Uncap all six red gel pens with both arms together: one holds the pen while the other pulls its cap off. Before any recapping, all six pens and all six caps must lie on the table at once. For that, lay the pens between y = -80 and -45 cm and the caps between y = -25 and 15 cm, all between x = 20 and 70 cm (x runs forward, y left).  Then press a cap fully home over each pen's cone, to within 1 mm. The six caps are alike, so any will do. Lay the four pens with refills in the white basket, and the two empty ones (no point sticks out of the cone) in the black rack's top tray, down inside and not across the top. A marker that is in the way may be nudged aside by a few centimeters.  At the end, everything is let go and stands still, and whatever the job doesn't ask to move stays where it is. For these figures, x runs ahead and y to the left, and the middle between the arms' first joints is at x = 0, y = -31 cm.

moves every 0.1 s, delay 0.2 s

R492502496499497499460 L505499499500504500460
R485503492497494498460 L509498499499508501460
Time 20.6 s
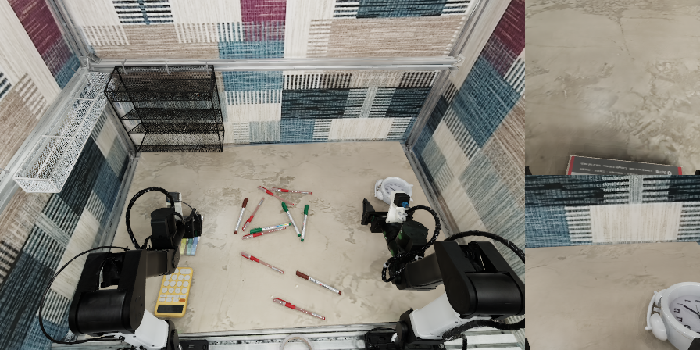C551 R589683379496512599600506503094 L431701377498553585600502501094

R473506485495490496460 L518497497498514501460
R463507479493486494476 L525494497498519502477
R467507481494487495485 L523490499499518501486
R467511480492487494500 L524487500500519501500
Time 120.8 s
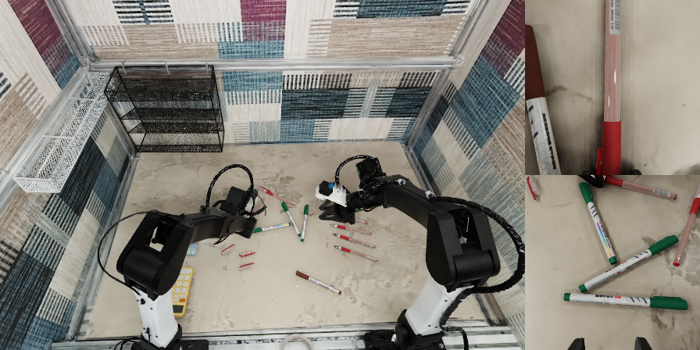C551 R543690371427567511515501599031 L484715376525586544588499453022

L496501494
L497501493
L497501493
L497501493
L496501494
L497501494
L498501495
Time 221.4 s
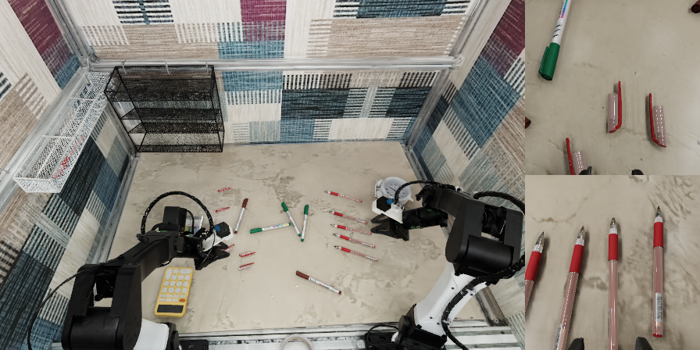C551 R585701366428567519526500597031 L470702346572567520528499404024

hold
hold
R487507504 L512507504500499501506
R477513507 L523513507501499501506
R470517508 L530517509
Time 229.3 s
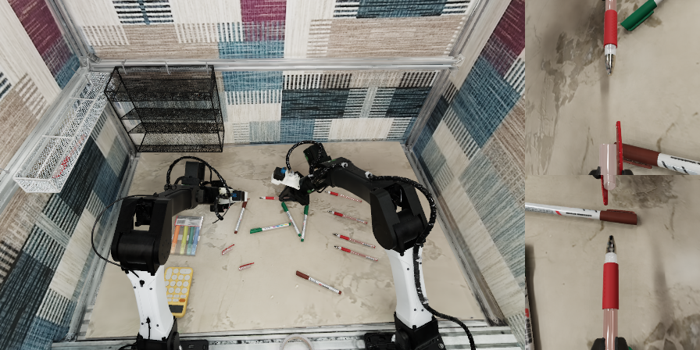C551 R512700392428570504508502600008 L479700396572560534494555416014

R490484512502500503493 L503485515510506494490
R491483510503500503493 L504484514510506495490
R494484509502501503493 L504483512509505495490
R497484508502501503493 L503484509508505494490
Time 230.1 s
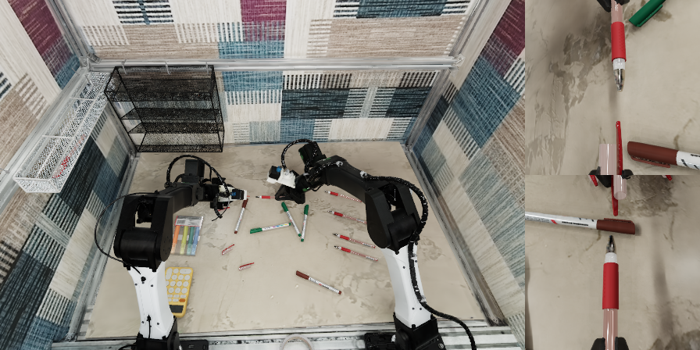C551 R509699393428570503508503600008 L478699399574558535492558419014

R499490505502501503493 L503490505505503496490
R500493502 L503495502503502498490
R500494502
R500495501
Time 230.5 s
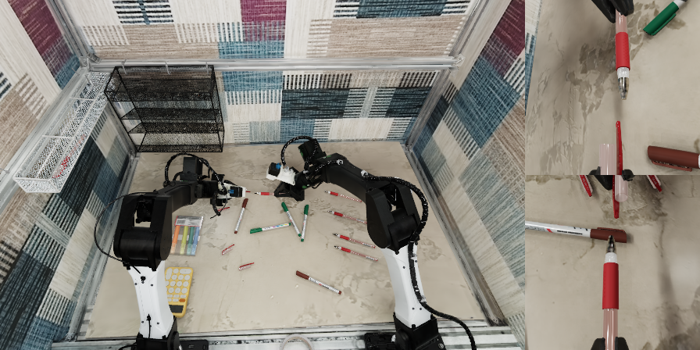C551 R508697395428569505509502600008 L479696401577553536492563423014

R499495500 L500502499
R499495499 L500502499
R500496499 L500502499
R501497499 L500502499
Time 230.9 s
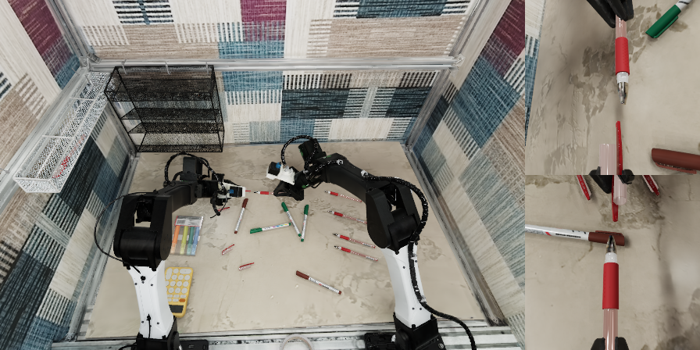C551 R508697395427568506508501600008 L479696401577553536492564423014

R501498499 L500502499
R501497499 L500502499
R501497499 L500502499
R501496500 L499502499
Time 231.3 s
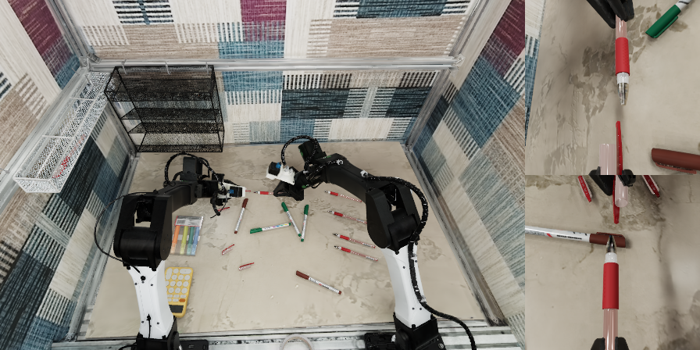C551 R508697395426568505508501600008 L479696401577553536492564423014

R501496501 L499502499
R500496501 L499502499
R500498501 L499502499
hold
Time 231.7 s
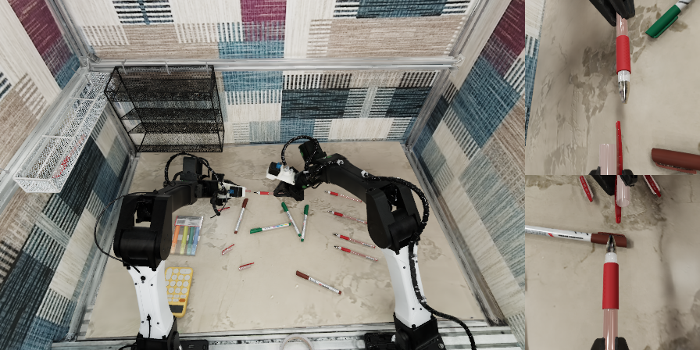C551 R508696395426567505508501600008 L479696401577553536492564423014

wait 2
R498499504
R496498506
R495497509
R495500508
R494507503497500498493
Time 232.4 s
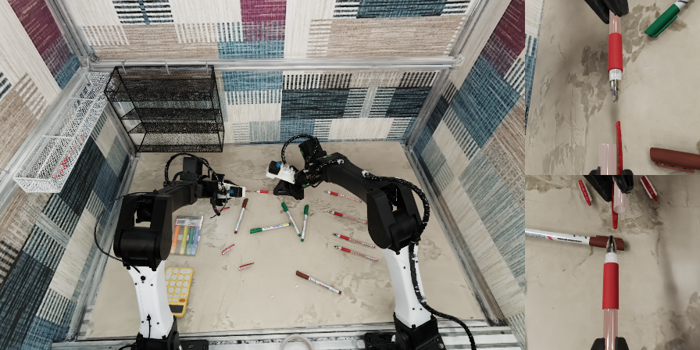C551 R507693396426566507508499600008 L479696401577553536492563423014

R493516499495500497493
R491520498495500497493
R492522499495500497493
R493525498494500497493
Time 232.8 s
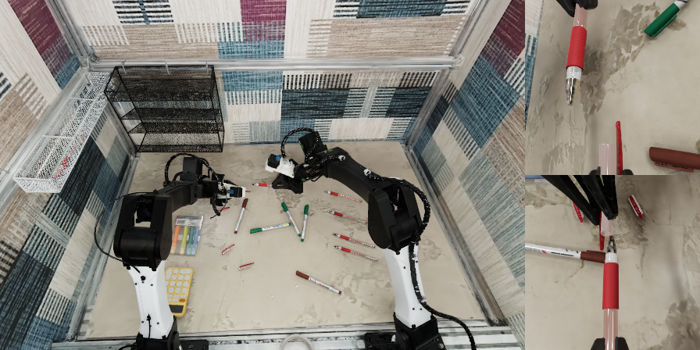C551 R506689398425565509509496600008 L479696401577553536492563423014

R494524498495500497493
R495523497495500497493
R495523497495499497493
R495523497495499497493
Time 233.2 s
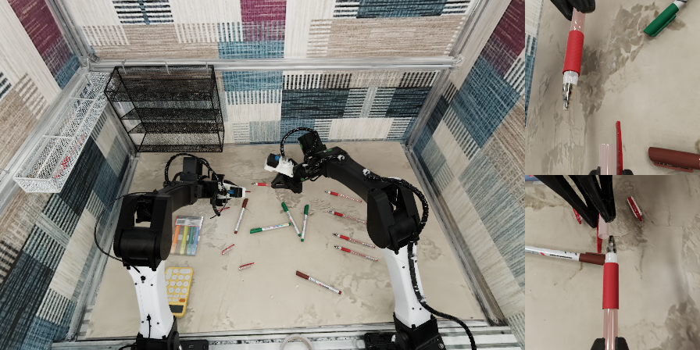C551 R506689398425565509509497600008 L479696401577553536492563423014

R496521497496499497493
R498514497497500498493
R500504499
R501499502
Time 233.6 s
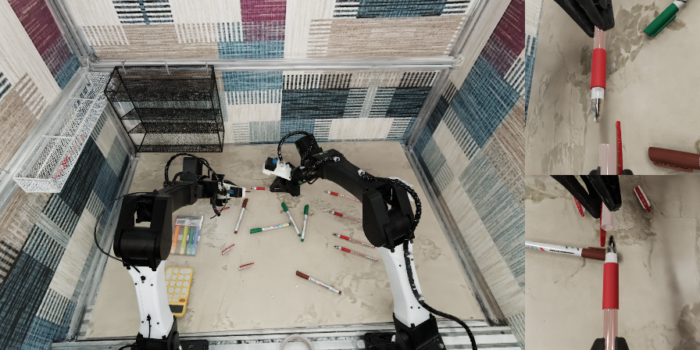C551 R504695397426567505508502600008 L479696401577553536492563423014

R501498502
R501498502
R501498501
R501498501
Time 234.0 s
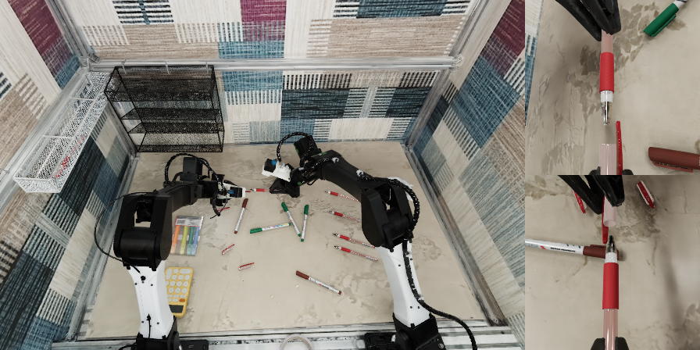C551 R505696397426568505508502600008 L479696401577553536492563423014

R500498501
R500498501
R500498501
R500498501
hold
R500498501
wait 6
R498499500
R496500499
R493500500
R491500500
R488501500501498501493
R486503500500497502493
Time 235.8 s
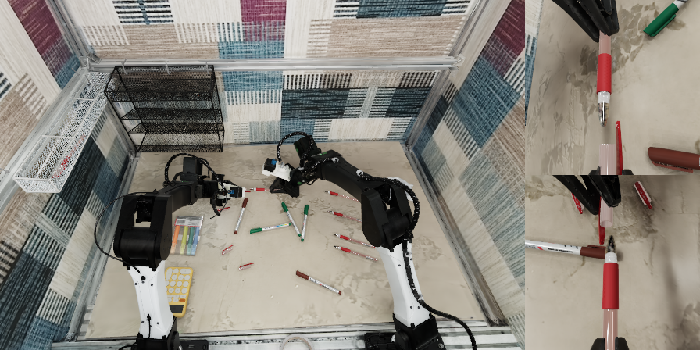C551 R504695398426567506509501600008 L479696401577553536492563423014

R484506498499497502493
R483510496498497501493
R487513495497498500493
R488512496497498500493
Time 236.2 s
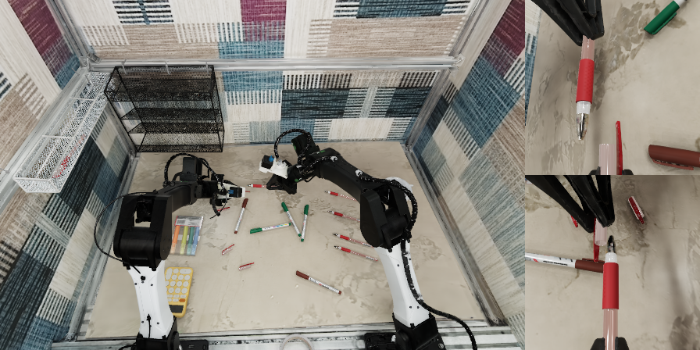C551 R501693399425566507508498600008 L479696401577553536492563423014

R489511497497499500493
R490511497497499500493
R490512496497499500493
R489512496497499499493
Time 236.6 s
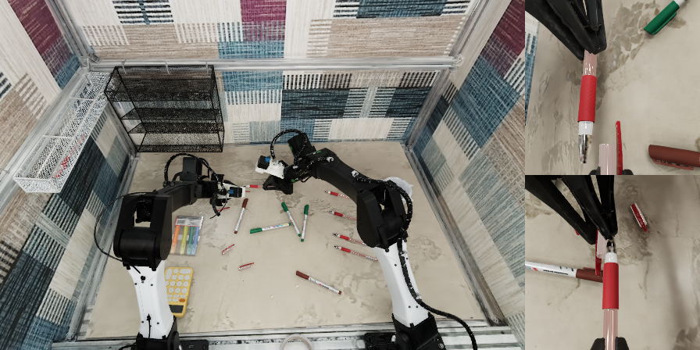C551 R498693399425566507507498600008 L479696401577553536492563423014

R490512497497499499493
R493512497
R496513496497499499493
R498515496497499498493
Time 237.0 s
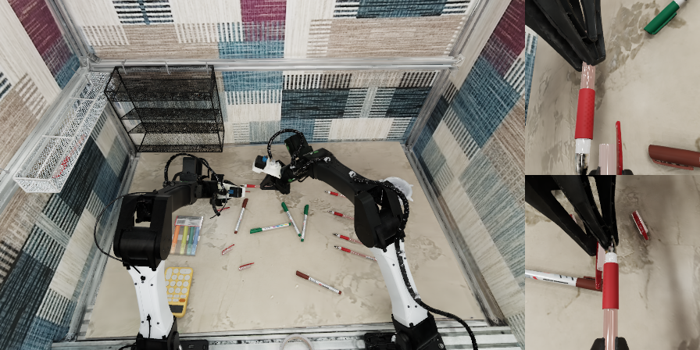C551 R496692399424565507507498600008 L479696401577553536492563423014

R498514496497500498493
R498515496497500498493
R499513496497500499493
R499510496
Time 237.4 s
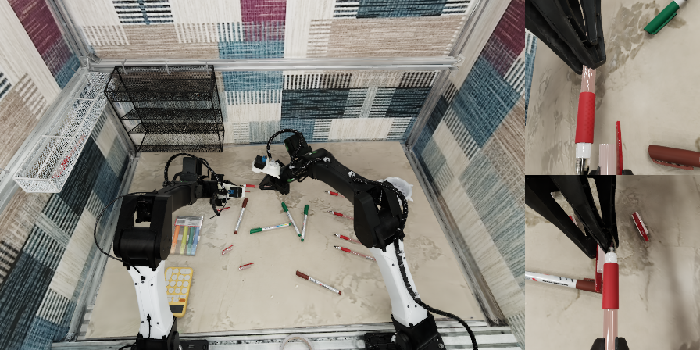C551 R496693399425565506507499600008 L479696401577553536492563423014

R499508496 L501498501
R499507496 L501498501
R499507496 L501498501
R499507496 L500498502
R500506496 L500498502
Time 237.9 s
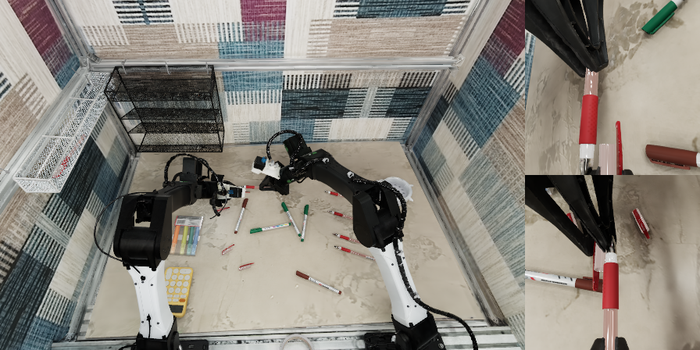C551 R496694399425565506507499600008 L478697401576554536492562422014

R501505496 L501498502
R501505496497499498493 L501497502
R502505496497499498493 L501497502
R502504497 L501497502
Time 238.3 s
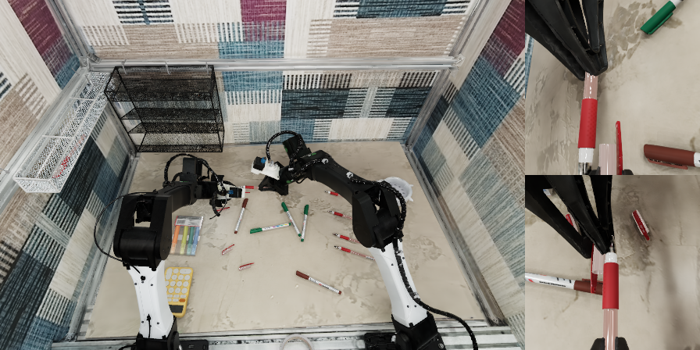C551 R495695399424565507507499600008 L478697400576554535492562422014

R502502497 L501497503
R501498496 L500496505
R499493497 L499497505
R497485504504499504493 L498500502
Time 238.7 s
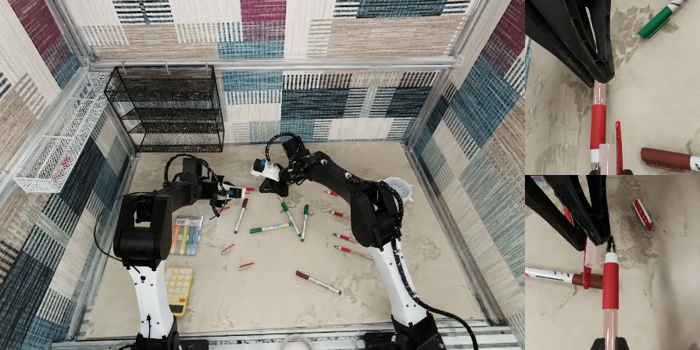C551 R497700397427569503508504600008 L479696400578552535492563423014

R497483509506500505493 L498502500
R498483512507500504493 L498502499
R499484511507501504493 L498503499
R500486510506501503493 L499503498
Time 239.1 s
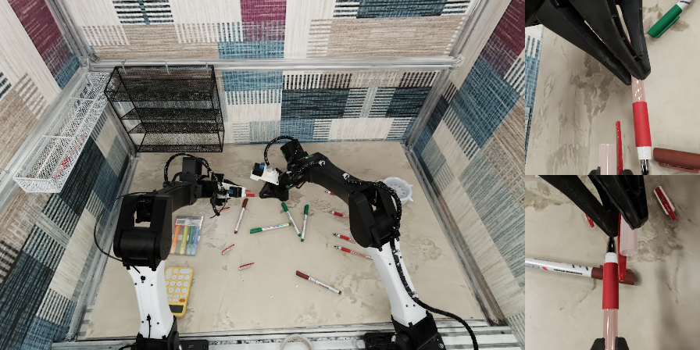C551 R496700396427568500506506600008 L479695401577552536492565424014

R500489507504501502493 L499503498
R501491503 L499502498
R501492502 L500502498
R502492502 L500502498
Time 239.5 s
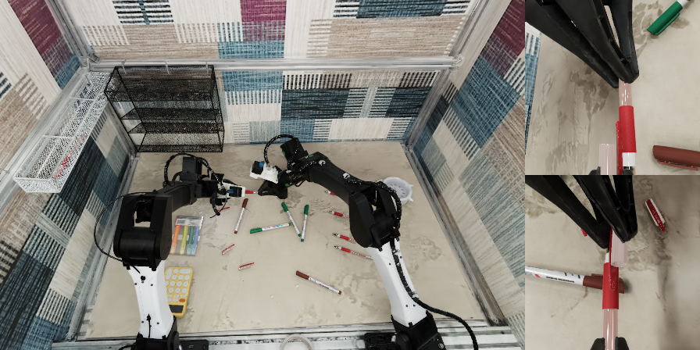C551 R495698397426567502506503600008 L479696401577553536492564424014

R505492501 L500502498
R508493501 L500502498
R515493500 L500502498
R520494501 L500502498
R524495502 L500502498
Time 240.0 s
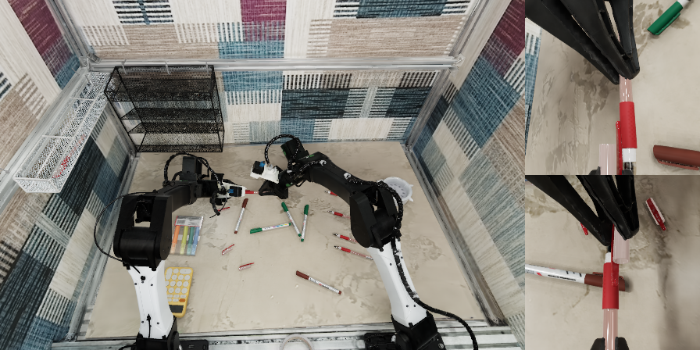C551 R496698397426567502506503600008 L479695401577553536492564424013

R525495502 L500502498
R525495502 L500502498
R523495501 L500502498
R516496501 L500502499
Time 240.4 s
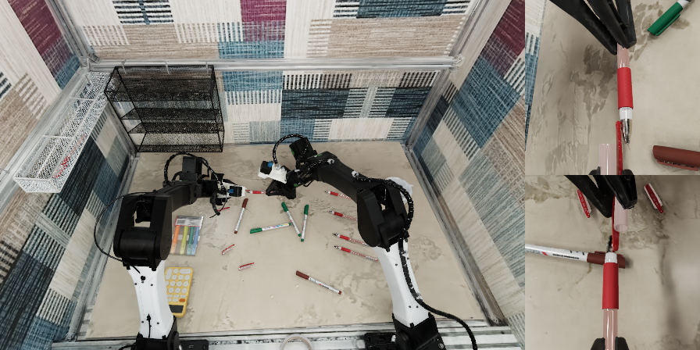C551 R503697396426567503507503600008 L479696401577553536492564423013

R514496500 L500502499
R511501497
R510507493
R508511492497499499493
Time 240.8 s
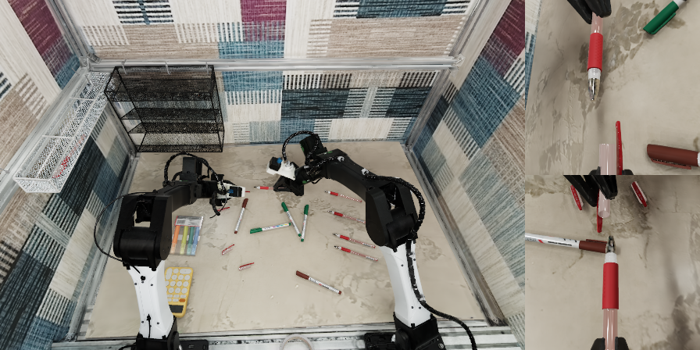C551 R508693398425565507507499600008 L478696401576554536492562422013

R505511493496499499493
R502509493497499499493 L501498501
R497508494497499499493 L501498501
R494508495497499499493 L501498501
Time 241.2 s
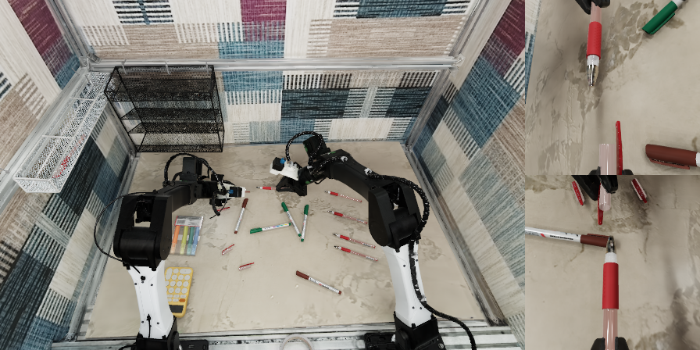C551 R510694398425565506507499600008 L478697401576554535492562422013

R492508495497499499493 L501498501
R492508496497499499493
R492508496497499499493
R492509496497499499493
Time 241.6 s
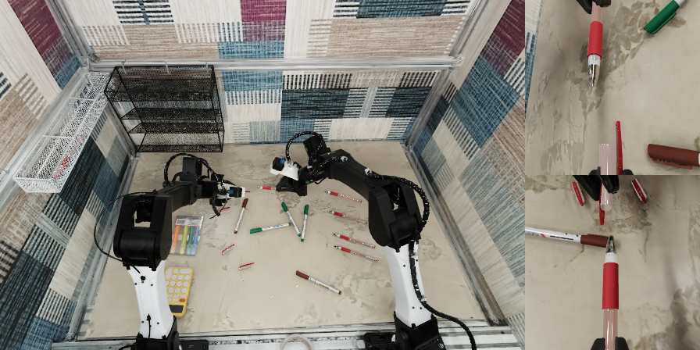C551 R510694398424565506507498600008 L478696401576554536492563423013

R493511495496500498493
R495512495496500498493
R495511496496500498493
R495512496496500498493
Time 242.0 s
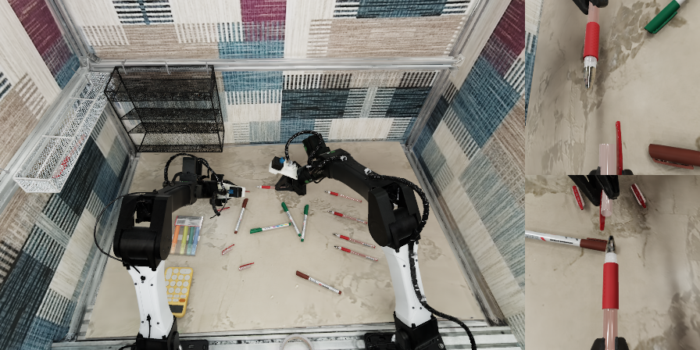C551 R509693398424565506507498600008 L478696401576553536492563423013

R496512496496500498493
R498514496496500498493
R501515497496501498493
R503514498496501498493
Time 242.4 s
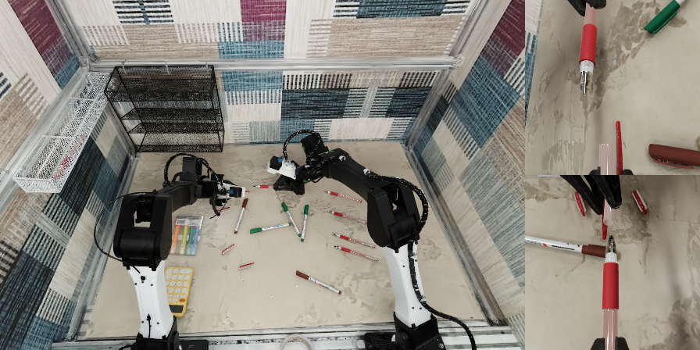C551 R507692398424565506506498600008 L478696401576553536492563423013

R503510499497501498493
R502507499
R502503500
hold
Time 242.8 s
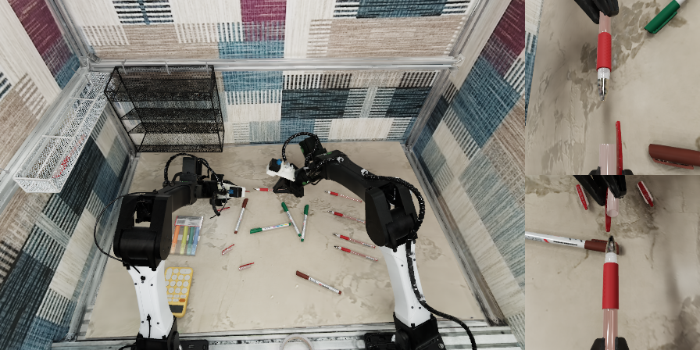C551 R508696397425566504506501600008 L478696401576553536492563423013

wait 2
R497499500
R494499500500501498493
R491498500500501497493
R491498500
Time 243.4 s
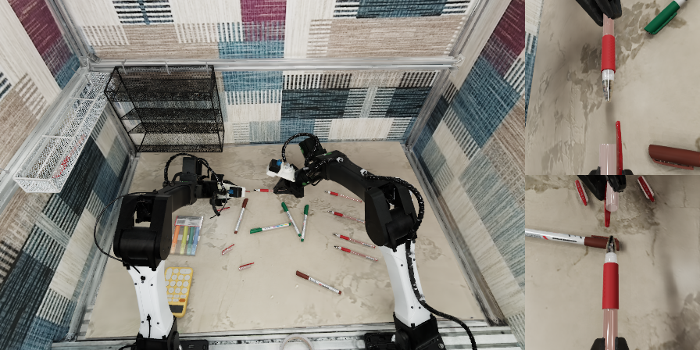C551 R508696397426567504507501600008 L479696401577553536492563423013

R490499499
R492501499
R491501500
R493500501
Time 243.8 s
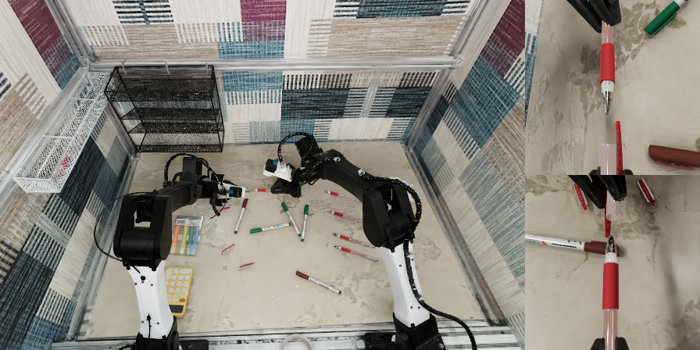C551 R505696397427568505508501600008 L479696401577553536492563423013

R494499501
R496498501
R497498501
R497498501
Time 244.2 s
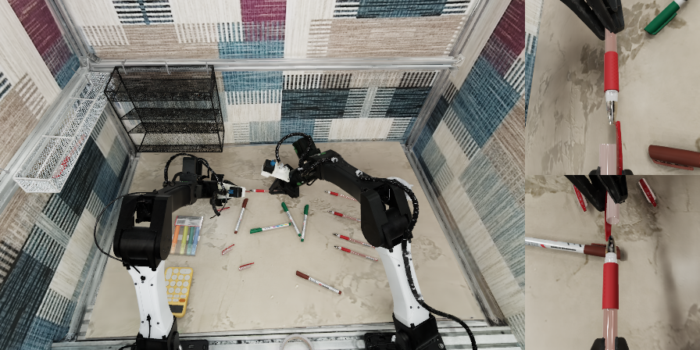C551 R504696397427569505508501600008 L479696401577553536492563423013

R497499500
R497499500
R498499500
hold
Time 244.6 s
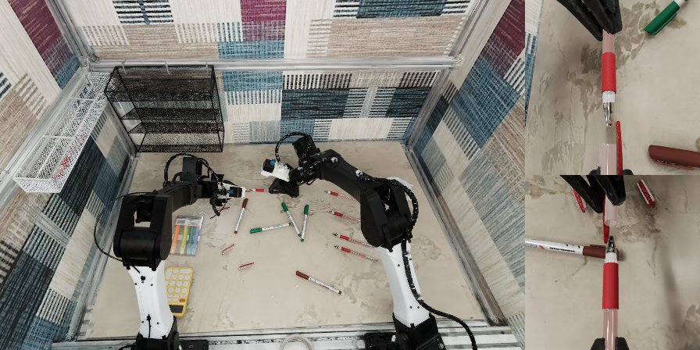C551 R504696397427569505508501600008 L479696401577553536492563423013

hold
hold
hold
R500500501
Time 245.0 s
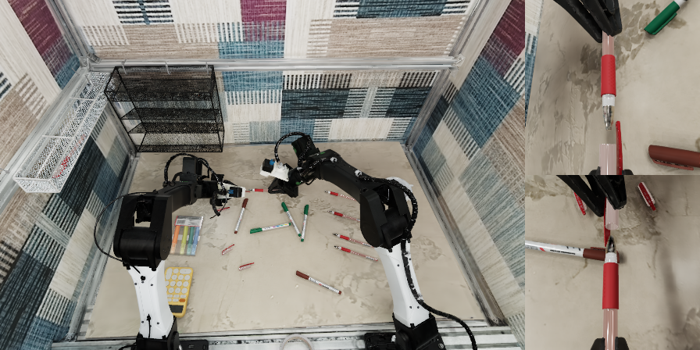C551 R503695397427568505508501600008 L479696401577553536492563423013

R499500501
R496501501
R493501501500500501493
R491502502500499502493
R489503502500499503493
R489502502
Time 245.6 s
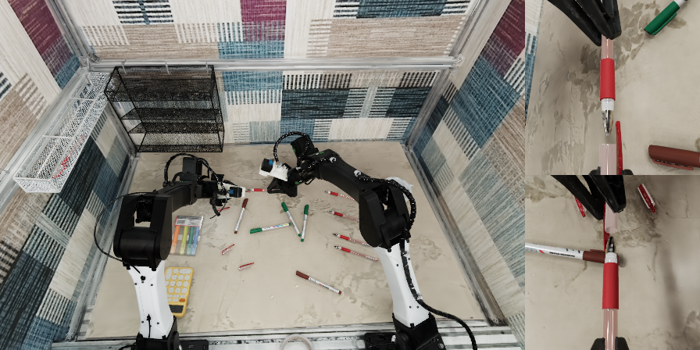C551 R502695397427568505507501600008 L479696401577553536492563423013

R489502502
R491501502
R492501502
R492501502
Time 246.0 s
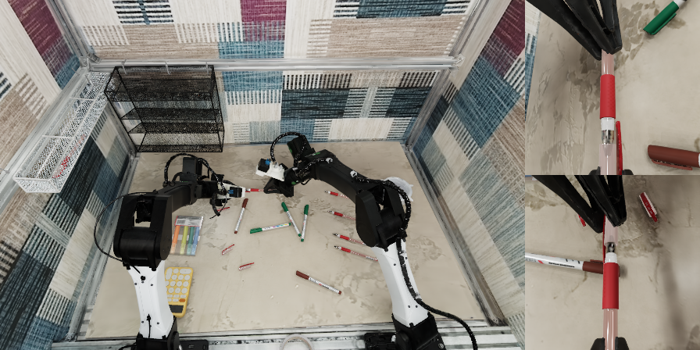C551 R499696398426567504507502600008 L479696401577553536492563423013

R491501502
R490501502
R490501502
R492500502
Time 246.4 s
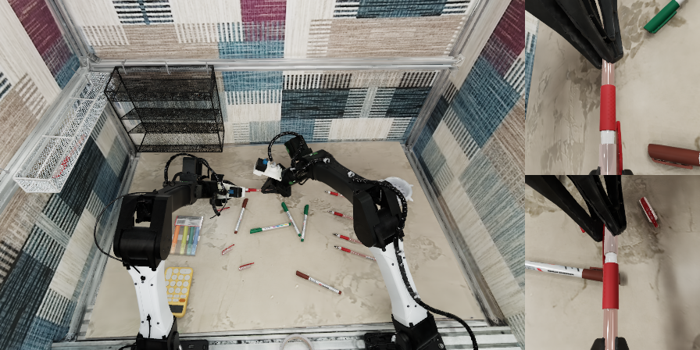C551 R497696398426567503507503600008 L478696401576554536492563423013

R495500502
R496501502
R497501502503499500493
R497501502503499500493
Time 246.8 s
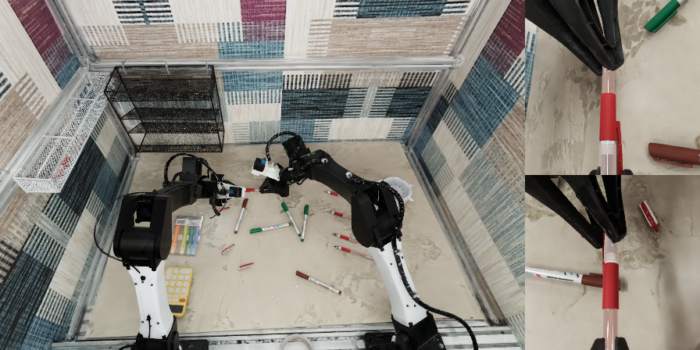C551 R496696398426567503507504600008 L478696401576554536492563423013

R497501502503499500493
R497500502
R497501502
R497500502
R497501502
R498500501
L502499499
L502499499
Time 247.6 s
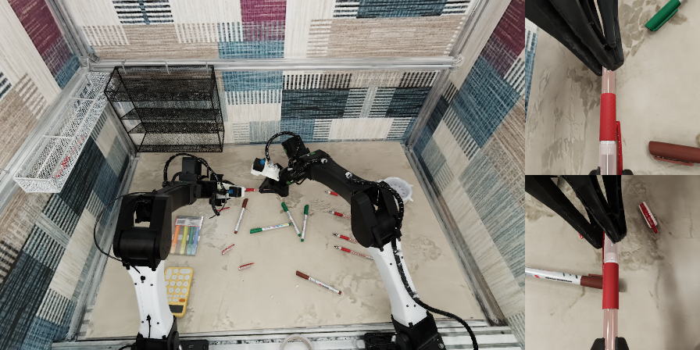C551 R495696398426567504507502600008 L478696401576554537493563423013

L502499499
L502499499
L502499499
L502500499
L502500499
R497501500 L505500498
R494501500 L507500498
R492501501 L510500498
R489500501 L513500498
R489500500 L515499497
R487500498 L518499495
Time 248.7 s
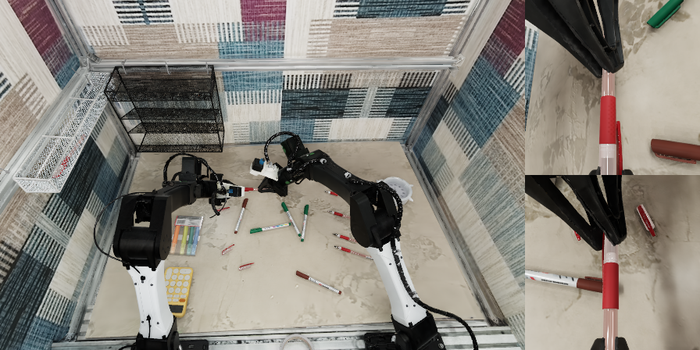C551 R495696399426567505506500600008 L477696402575554538493563423013

R488500497 L519499494499503498490
R489500496 L519499493499503498490
R493500495 L515500493499503498490
R496500495 L512500493499503498490
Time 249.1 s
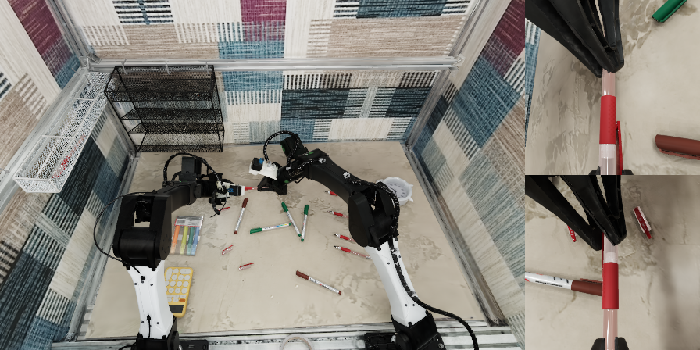C551 R494696400426567505506499600007 L477696403574554539494564423013

R499500495 L510500493499504498490
R499500494 L510500493499504498490
R501500494 L507500493499504498490
R505499494 L505499494499504497490
R508498494 L502498495500504497490
R508497495 L503497496500504497490
